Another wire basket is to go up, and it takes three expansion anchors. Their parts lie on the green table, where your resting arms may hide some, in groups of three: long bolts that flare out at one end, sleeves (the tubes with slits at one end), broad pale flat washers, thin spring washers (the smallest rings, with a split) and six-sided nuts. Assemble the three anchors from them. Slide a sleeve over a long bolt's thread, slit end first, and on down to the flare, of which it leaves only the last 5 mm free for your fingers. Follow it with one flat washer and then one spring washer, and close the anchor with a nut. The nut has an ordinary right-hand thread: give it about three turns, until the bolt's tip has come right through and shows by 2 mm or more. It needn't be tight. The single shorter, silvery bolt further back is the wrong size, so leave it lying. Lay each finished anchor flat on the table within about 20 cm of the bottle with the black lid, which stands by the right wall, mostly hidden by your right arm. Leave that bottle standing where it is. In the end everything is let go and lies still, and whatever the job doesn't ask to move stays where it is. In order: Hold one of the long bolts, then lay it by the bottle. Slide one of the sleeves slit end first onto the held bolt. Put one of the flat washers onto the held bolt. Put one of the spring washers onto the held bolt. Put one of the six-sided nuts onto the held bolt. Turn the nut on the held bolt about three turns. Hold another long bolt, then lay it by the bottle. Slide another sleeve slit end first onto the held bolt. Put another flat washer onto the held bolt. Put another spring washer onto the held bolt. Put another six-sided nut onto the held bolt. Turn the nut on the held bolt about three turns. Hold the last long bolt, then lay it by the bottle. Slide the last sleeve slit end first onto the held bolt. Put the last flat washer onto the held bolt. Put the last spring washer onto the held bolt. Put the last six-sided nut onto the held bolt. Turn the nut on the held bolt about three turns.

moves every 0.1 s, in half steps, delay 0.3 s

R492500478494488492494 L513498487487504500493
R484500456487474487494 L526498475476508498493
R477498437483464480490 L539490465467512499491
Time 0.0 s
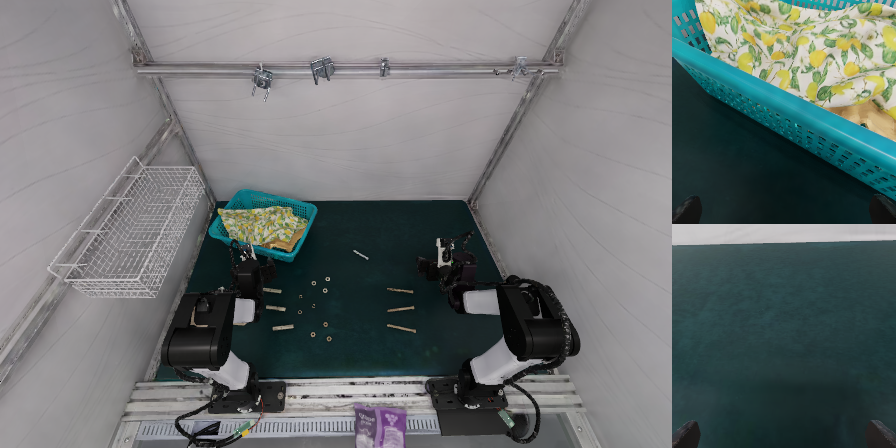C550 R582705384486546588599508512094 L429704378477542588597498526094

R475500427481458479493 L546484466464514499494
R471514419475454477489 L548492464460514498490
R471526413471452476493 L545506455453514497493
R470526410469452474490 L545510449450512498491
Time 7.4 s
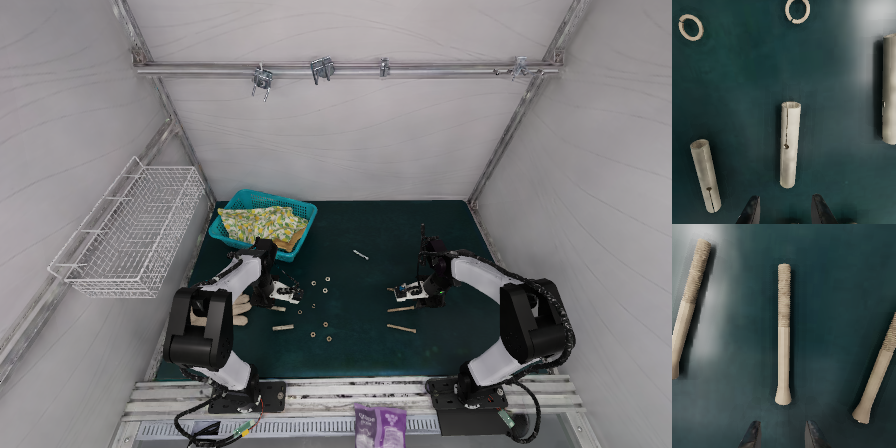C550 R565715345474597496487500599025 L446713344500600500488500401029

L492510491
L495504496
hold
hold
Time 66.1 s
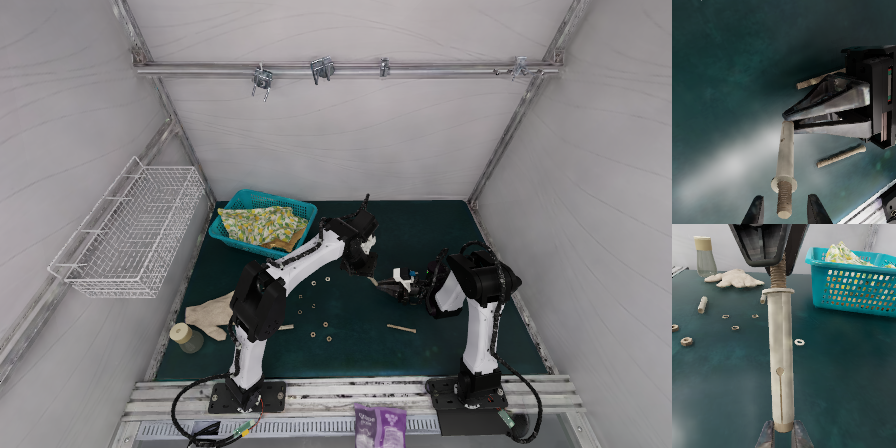C550 R533709358401509514513493599010 L525689356540591505586464463024

L480460499
L478446498
L452448502503502503500
L423460502504504508500
L406468497504506514500
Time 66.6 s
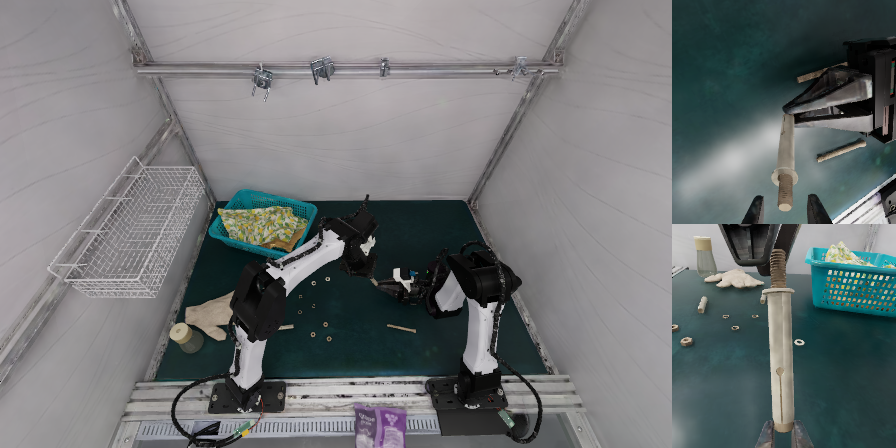C550 R533709358401509514513493599010 L524688355540592503586464464024

L397482493506508515500
L398496488506510518500
L401508488505512519500
L406516495505512519500
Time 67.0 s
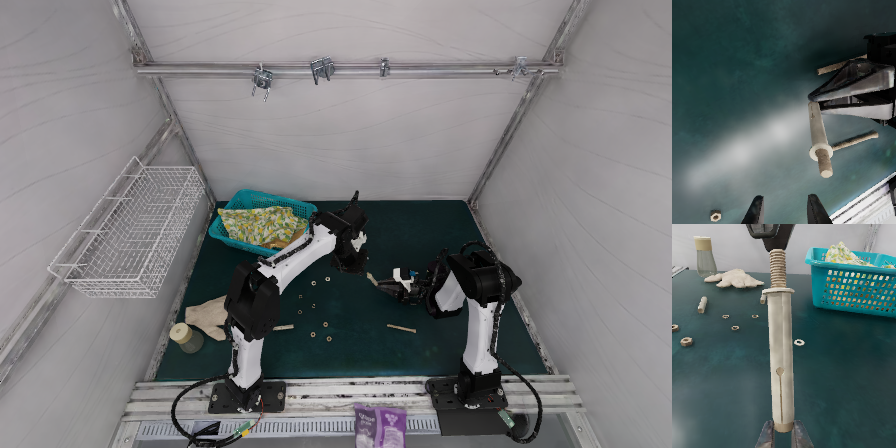C550 R533709358401509514513493599010 L514686356535593502588467464024

L407522496506512521500
L411524494506510521500
L414528497507512519500
L418530502510512519500
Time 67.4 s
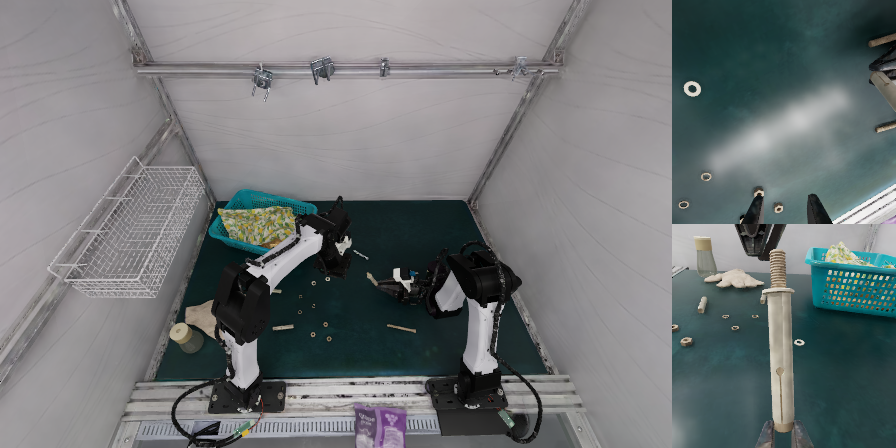C550 R533709358401509514513493599010 L500693355526596498589475462024

L422530506512510517500
L422534506510510519500
L426532508510510519500
L428530508510510519500
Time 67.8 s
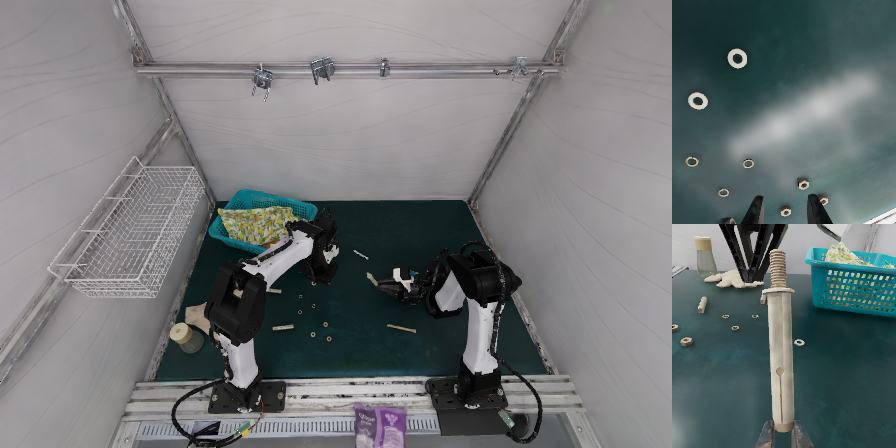C550 R533709358401509514513493599010 L488701353517598496590483459024

L445514509510510513500
L453510510510508510500
L457508508510508510500
L458510504507506511500
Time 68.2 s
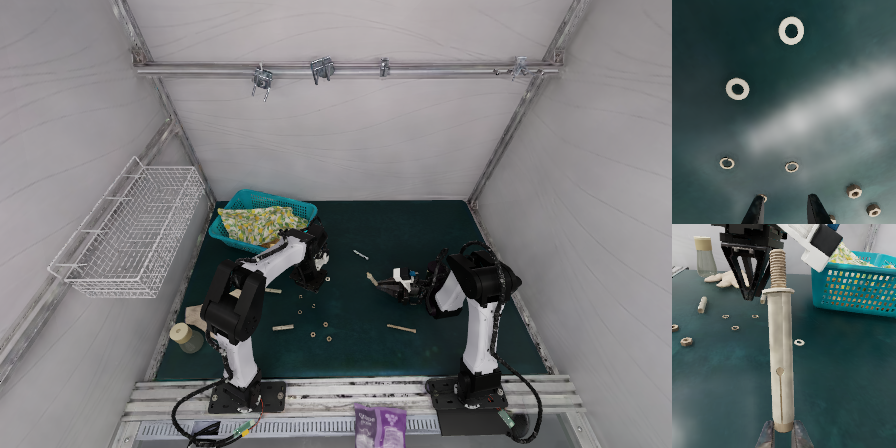C550 R533709358401509514513493599010 L479709353509599496589490456024

L459508502507506511500
L465502505507506511500
L468500504505504509500
L471498504505504509500
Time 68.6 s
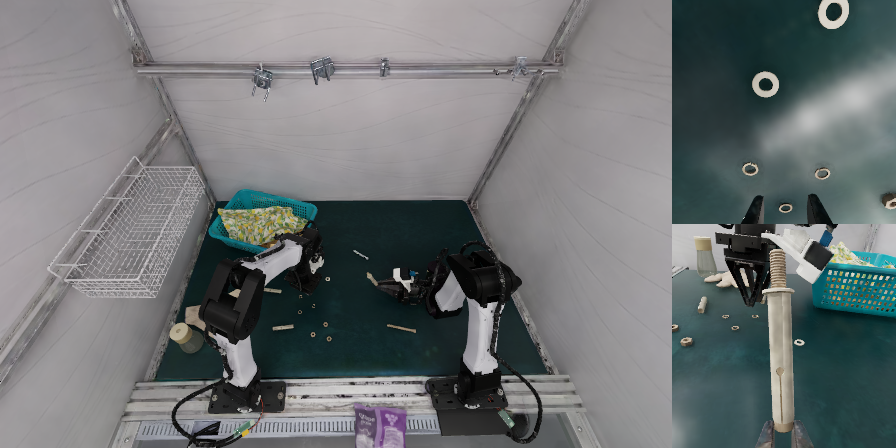C550 R533709358401509514513493599010 L475713353506600497589493454024

L470500501504502508500
L467502499502502510500
L470502499501502508500
L474498500502502507500
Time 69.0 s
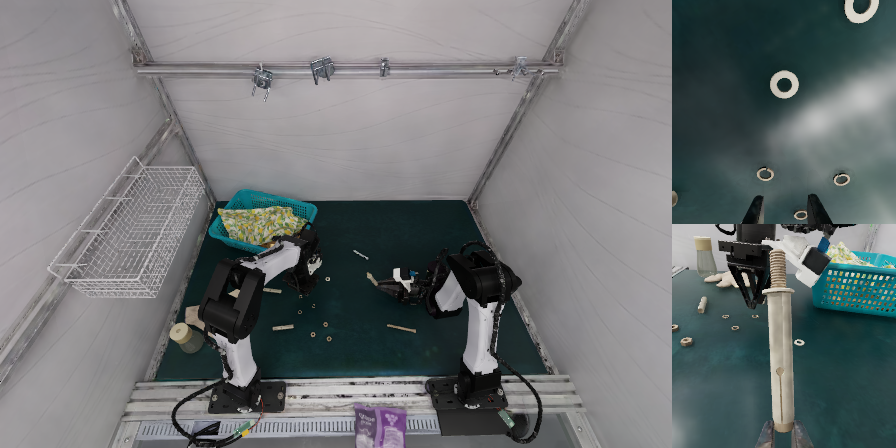C550 R533709358401509514513493599010 L472715354504600498588496453024

L480496499502502507500
L481494498501502506500
L483492499501502506500
L484492497501502506500
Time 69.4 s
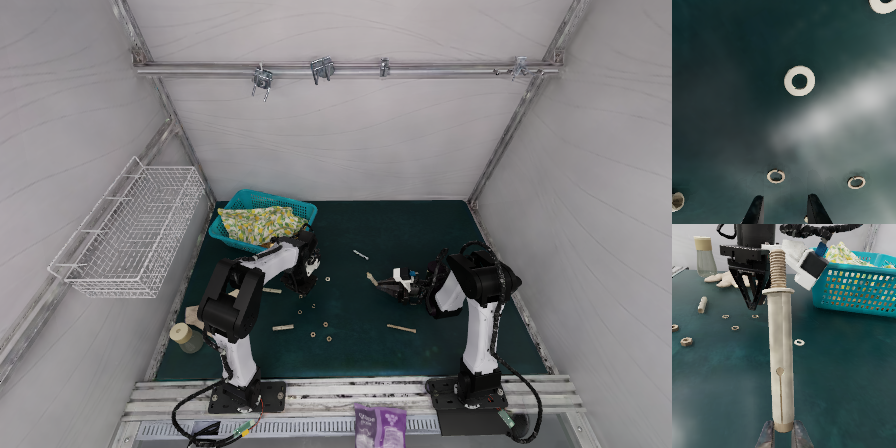C550 R533709358401509514513493599010 L471716354503600499588497453024

L484492497501502506500
L485492496
L488492495
L491492495
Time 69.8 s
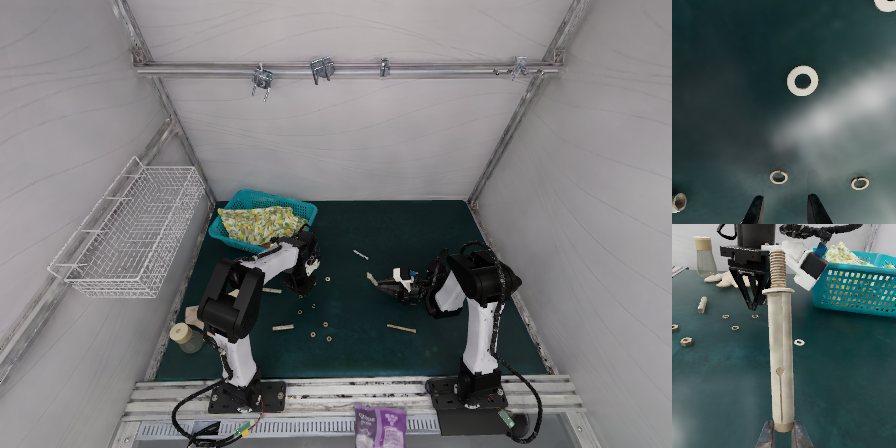C550 R533709358401509514513493599010 L470716354502600499588498452024

L495492496
L500494497
hold
hold
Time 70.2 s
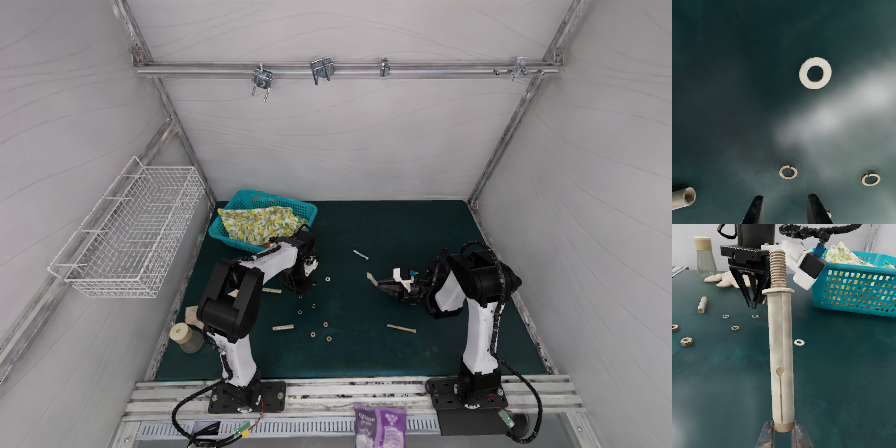C550 R533709358401509514513493599010 L469716354500600499587499452024

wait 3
L501512498
L501520498
L503526500
L506524505
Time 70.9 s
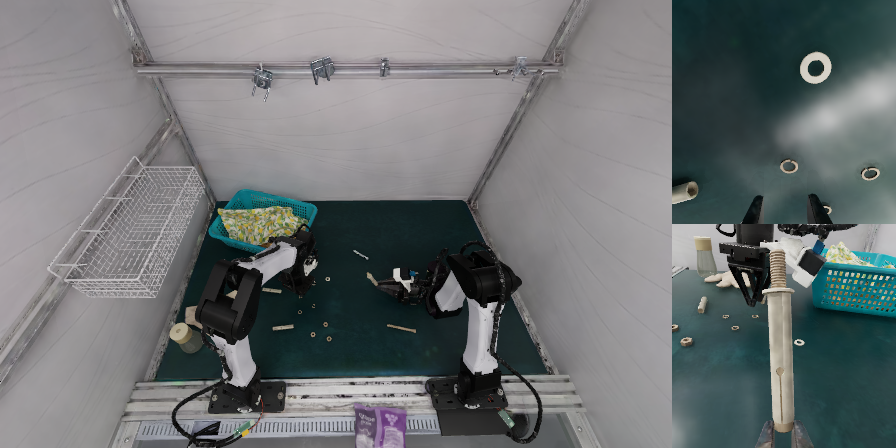C550 R533709358401509514513493599010 L468715353500600499587499452024

L506526508
L506524508
L506526508
L506528508
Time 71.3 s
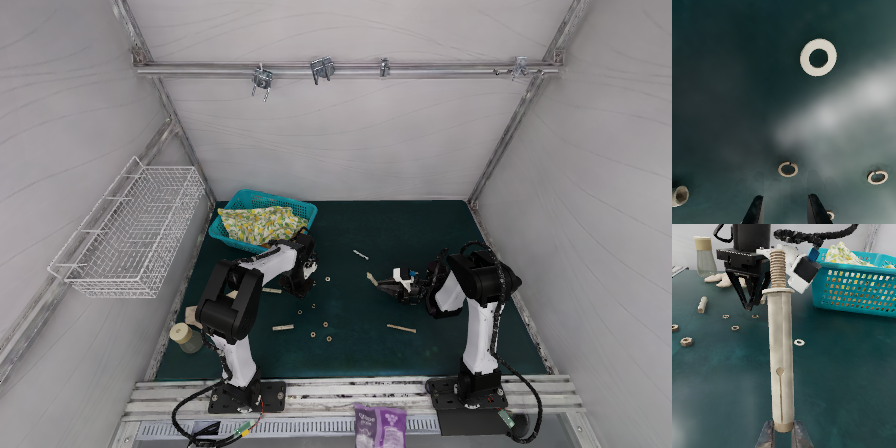C550 R533709358401509514513493599010 L468718352500600498587499452024

L505528507
L503526505
L503522503
L503520503
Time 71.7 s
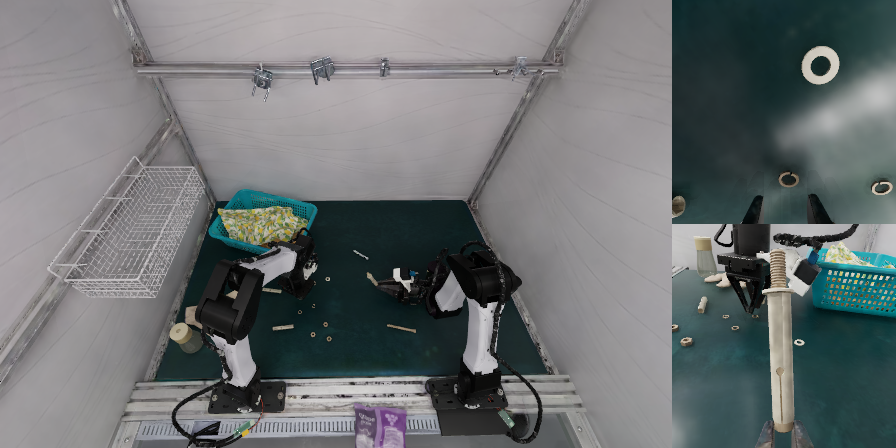C550 R533709358401509514513493599010 L468719353501600500587500452024

L504520501
L503516500
L502510501
hold
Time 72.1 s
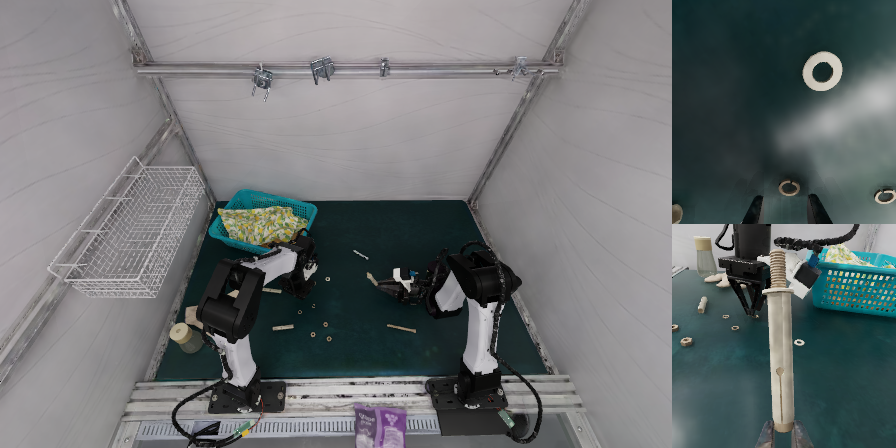C550 R533709358401509514513493599010 L468721353500600500587499452024

hold
L502504501500500500476
L502504501500500500476
L500504500500500500490
